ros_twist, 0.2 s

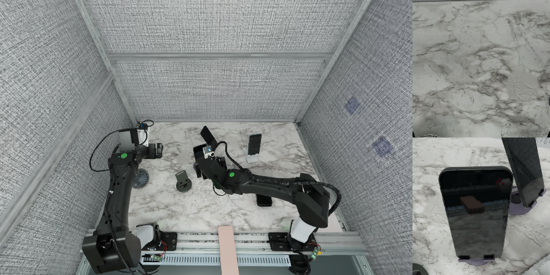R 310 67 163, 81 27 -52, 33 -94 2, 98. L 338 329 247, 73 -5 -68, -6 -100 1, 98. Camera -127 67 876, 64 1 -77, 0 -100 -1

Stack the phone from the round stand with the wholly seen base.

right_twist: {linear: {x: 0.080, y: 0.043, z: -0.046}, angular: {x: 0.06, y: -0.04, z: 0.04}}
right_gripper: {position: 0.098}
left_twist: {linear: {x: 0.000, y: 0.000, z: 0.000}, angular: {x: 0.00, y: 0.00, z: 0.00}}
left_gripper: {position: 0.098}
